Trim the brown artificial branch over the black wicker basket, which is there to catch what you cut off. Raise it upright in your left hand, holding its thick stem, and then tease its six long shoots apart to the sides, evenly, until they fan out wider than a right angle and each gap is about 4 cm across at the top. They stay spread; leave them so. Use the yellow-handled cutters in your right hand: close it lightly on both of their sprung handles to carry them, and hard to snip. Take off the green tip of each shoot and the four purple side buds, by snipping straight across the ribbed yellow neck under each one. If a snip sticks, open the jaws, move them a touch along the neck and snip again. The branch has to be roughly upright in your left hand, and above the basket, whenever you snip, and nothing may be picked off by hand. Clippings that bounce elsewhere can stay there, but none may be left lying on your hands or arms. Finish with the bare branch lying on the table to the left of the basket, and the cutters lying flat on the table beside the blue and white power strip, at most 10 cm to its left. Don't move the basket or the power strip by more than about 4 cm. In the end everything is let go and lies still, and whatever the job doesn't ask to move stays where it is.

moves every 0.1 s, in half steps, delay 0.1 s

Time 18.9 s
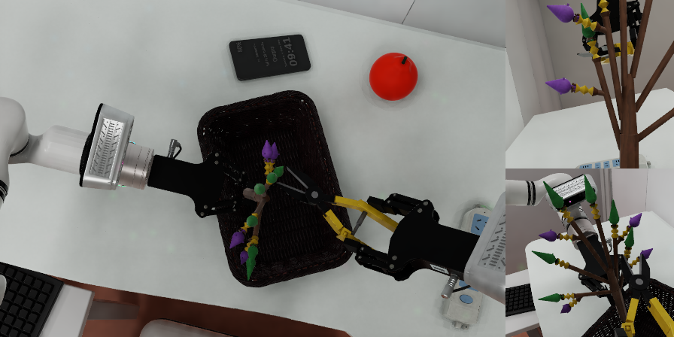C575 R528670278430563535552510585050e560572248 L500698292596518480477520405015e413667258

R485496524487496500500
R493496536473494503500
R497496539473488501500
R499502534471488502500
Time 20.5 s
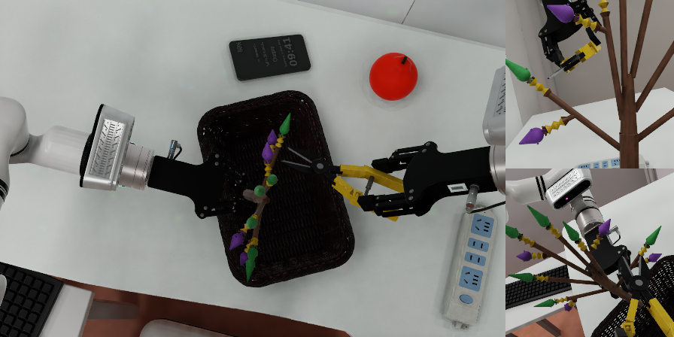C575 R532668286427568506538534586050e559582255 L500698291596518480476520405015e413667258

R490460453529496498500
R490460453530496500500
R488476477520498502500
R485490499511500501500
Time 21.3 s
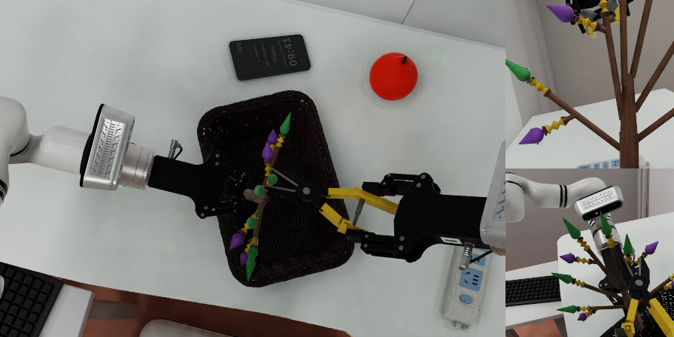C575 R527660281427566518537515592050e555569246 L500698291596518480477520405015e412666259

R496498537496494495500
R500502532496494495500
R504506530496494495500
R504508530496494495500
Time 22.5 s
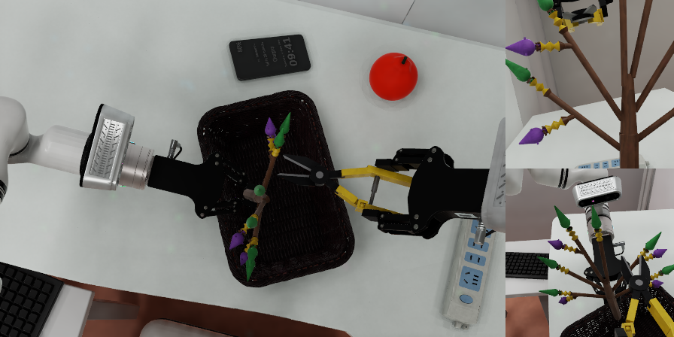C575 R531656284434572520528499596050e551565242 L500698291596518480477520405015e412666259

R487466456522492490500
R483468462517494494500
R485482488511496496500
R484494503509496495500
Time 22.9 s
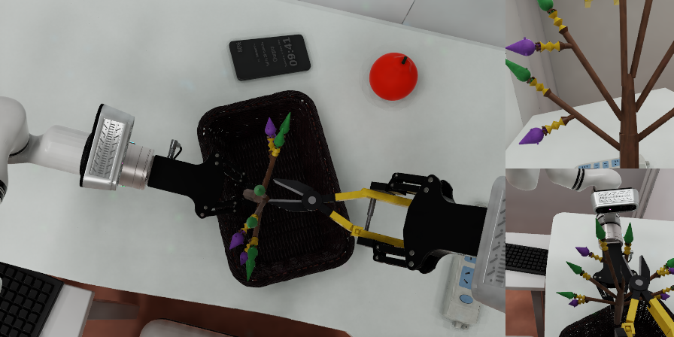C575 R528651277437573526524486596050e547558232 L500698291596518480477520405015e412666259

R481500507505498496500
R476502504
R481500513494498500500
R489500518488498502500
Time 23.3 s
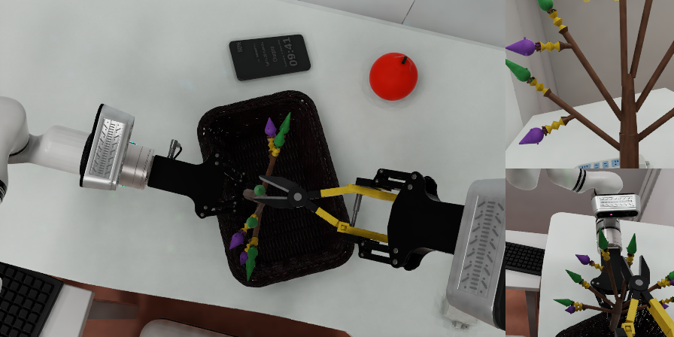C575 R524651279437573526523485596050e544558231 L500698291596518480477520405015e412666259

R497502516490498501500
R500504513488498502500
R502504512488498502500
R503504509488496502500
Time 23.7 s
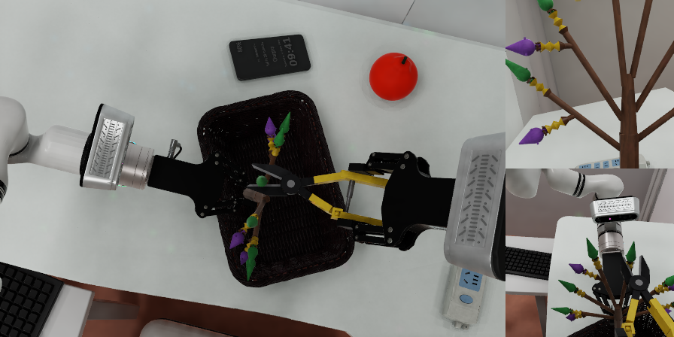C575 R524650283435574519522494597050e544561236 L500698291596518480477520405015e412666259

R501504504492498501500
R503506503
R501504502496500499500
R496504499
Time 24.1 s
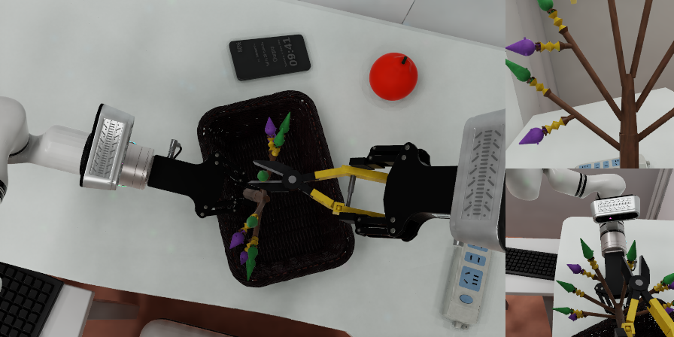C575 R524650284435574517521497598050e544562238 L500698291596518480477520405015e412666259

R491504493
R494502494
hold
hold
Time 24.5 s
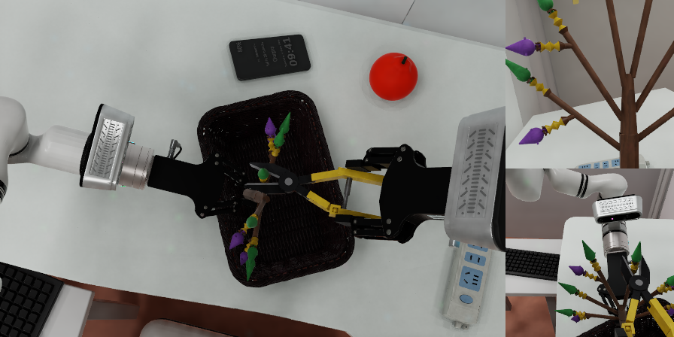C575 R523651283435574516521497598050e544562239 L500698291596518480477520405015e412666259

hold
R500502500500498500490
hold
R499502498498500501460
R499500498498500501460
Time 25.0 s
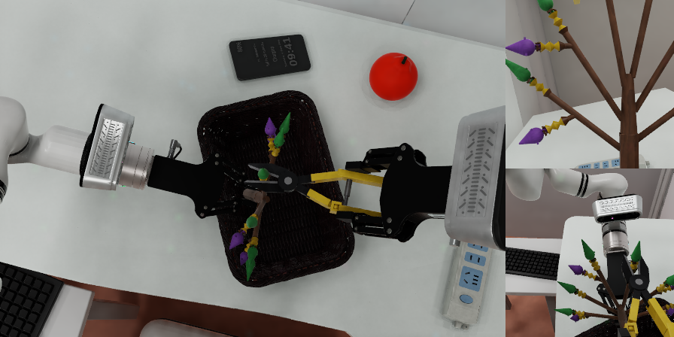C575 R523651283435574516521497598034e544562239 L500698291596518480477520405015e412666259

R500500500500500500467
R500500500500500500471
R500500500500500500471
R500500500500500500471
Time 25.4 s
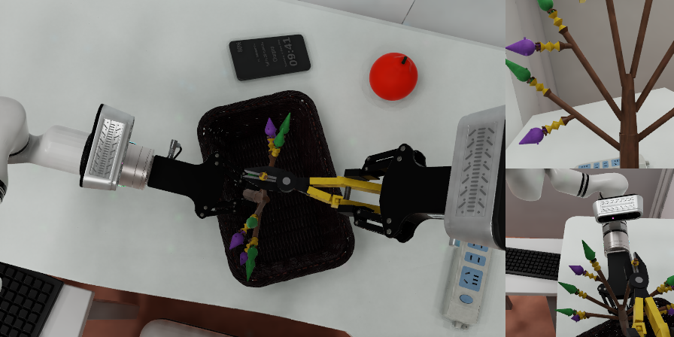C575 R523651283435574516521498598030e544562239 L500698291596518480477520405015e412666259

hold
hold
hold
hold
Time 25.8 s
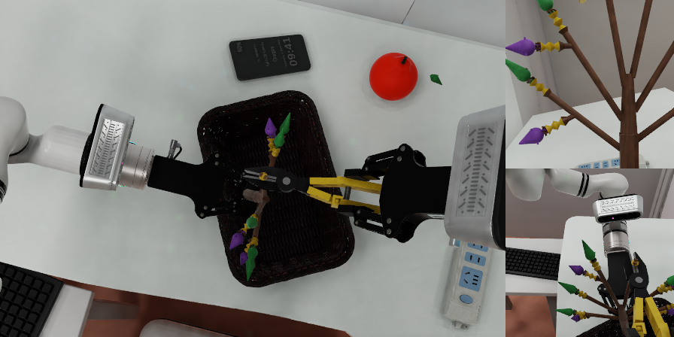C575 R523651283435574516521498598030e544562239 L500698291596518480477520405015e412666259

hold
hold
hold
hold
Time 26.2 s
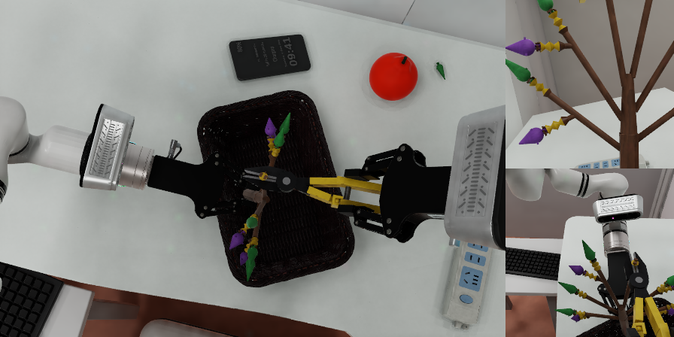C575 R523651283435574516521498598030e544562239 L500698291596518480477520405015e412666259

hold
R502500499500500500517
R506500498500500500517
R525500493494502502514
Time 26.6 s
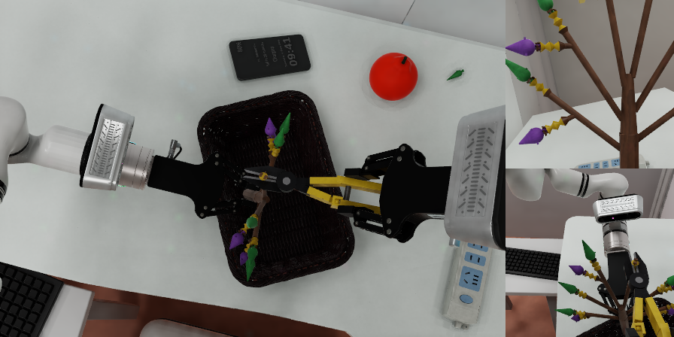C575 R523651282435574515521498598045e545563240 L500698291596518480477520405015e412666259

R543500489489504506500
R537514504482508508500
R524528519476510510500
R515536525472508512500
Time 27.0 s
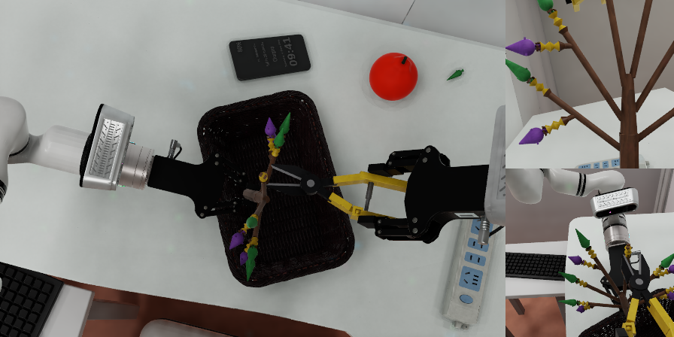C575 R529653284432572510525510596049e551568245 L500698291596518480477520405015e412666259

R516538522472510512500
R516538522475510513500
R513534519477508512500
R508524512484504508500
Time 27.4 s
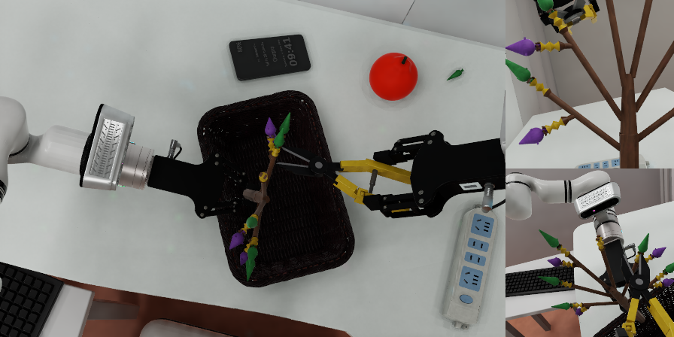C575 R532660289426567502529530591049e558579254 L500698291596518480477520405015e412666259

R494510506491502503500
R482502504
R479500505
R481500507498500501500
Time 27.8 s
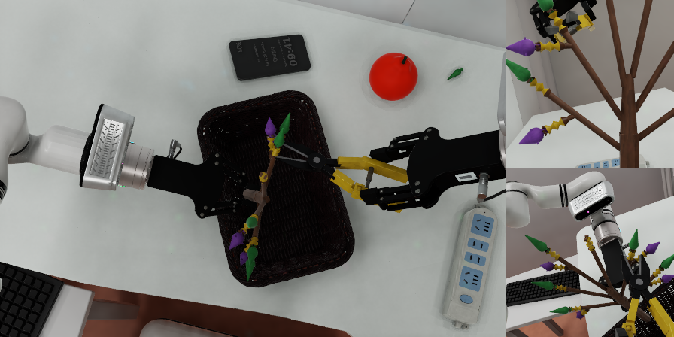C575 R530661290425566500530534589049e559584257 L500698291596518480477520405015e412666259

R485500505
R487500505
R485498505499500503500
R485498505
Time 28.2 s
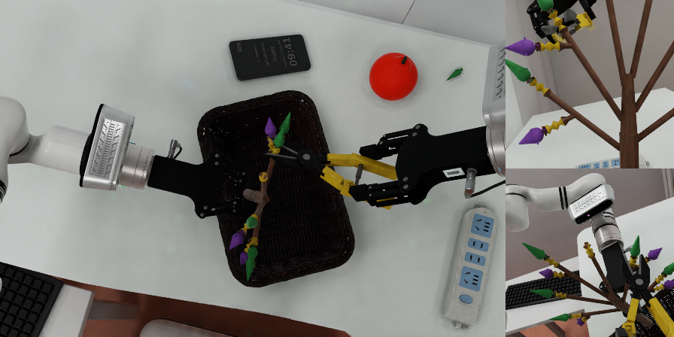C575 R527661291424565499530536589049e558584257 L500698291596518480477520405015e412666259

R491500503
hold
hold
hold
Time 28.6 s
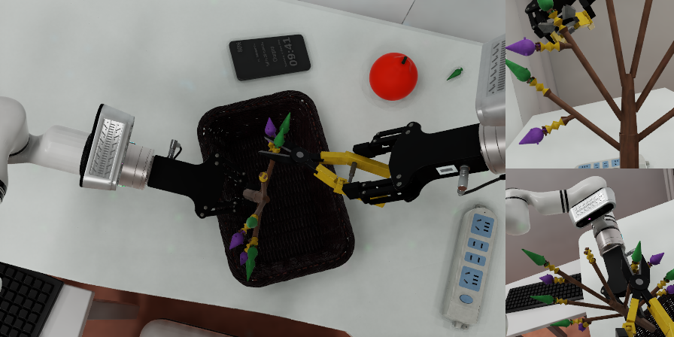C575 R526661291424565499529536589049e557584257 L500698291596518480477520405015e412666259

hold
R498500501500500500460
R500500500500500500460
R500500500500500500462
R500500500500500500471
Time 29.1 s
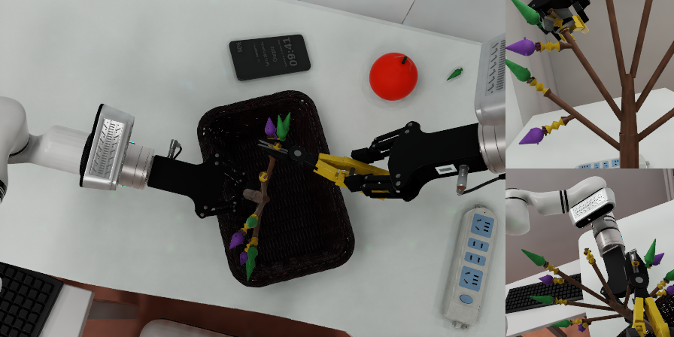C575 R526661291424565499529536589030e557584258 L500698291596518480477520405015e412666259

R500500500500500500471
R500500500500500500471
hold
hold
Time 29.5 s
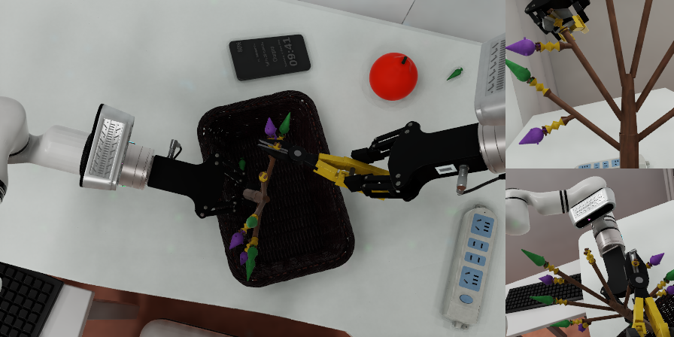C575 R526661291424565499529536589030e557584258 L500698291596518480477520405015e412666259

hold
hold
hold
hold
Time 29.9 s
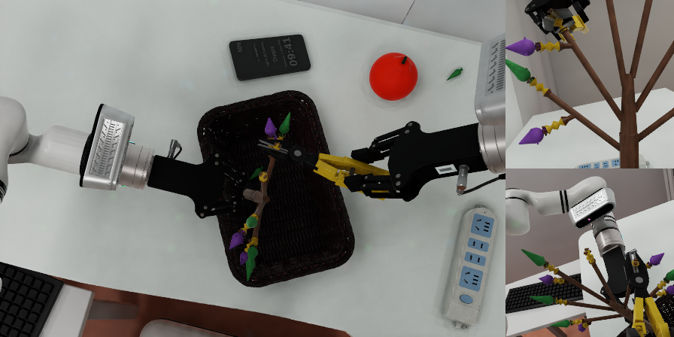C575 R526661291424565499529536589030e557584258 L500698291596518480477520405015e412666259

hold
R504500499500500500517
R506500498500500500517
R525498487497504499514
R544498481495506498500
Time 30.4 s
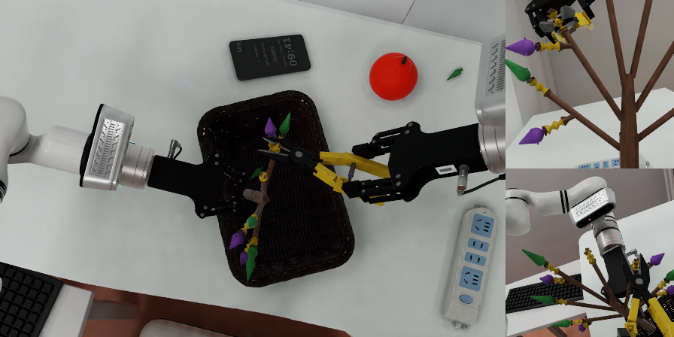C575 R528661290424565499530536588048e558585258 L500698291596518480477520405015e412666259

R536520494490510497500
R517540513489512498500
R508550518488512496500
R505546515490510497500
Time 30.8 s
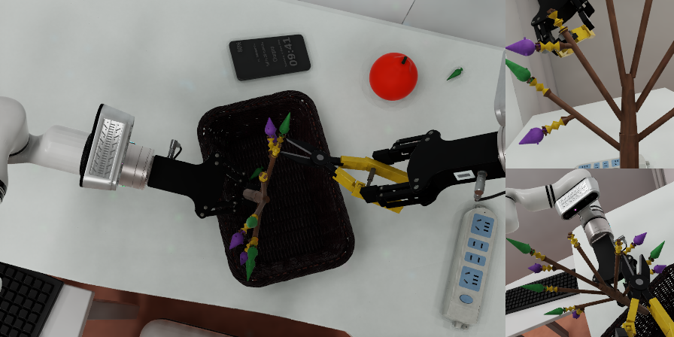C575 R533667291426567500538542583049e560587258 L500698291596518480477520405015e412666259

R504534511493508498500
R494518508496504499500
R484506508
R482502508
